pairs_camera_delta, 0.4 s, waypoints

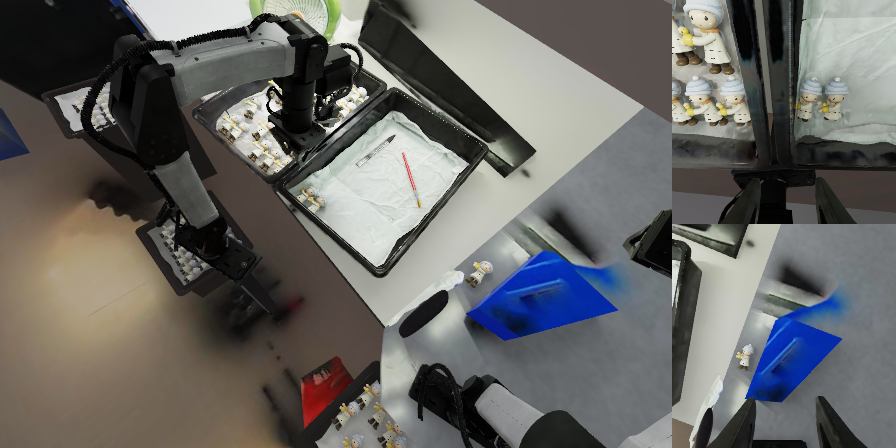R 423 36 429, 23 3 97, 85 49 -22, 43. L -88 -148 692, -14 53 84, 72 63 -28, 39. Camera 715, 0 -43 -90

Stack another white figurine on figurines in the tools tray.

R: position x=+0 y=+0 z=+0 rotation rx=+0.1 ry=+0.0 rz=+0.0 grip=-1 | L: position x=+45 y=+79 z=+56 rotation rx=-7.7 ry=-4.7 rz=+1.2 grip=+1
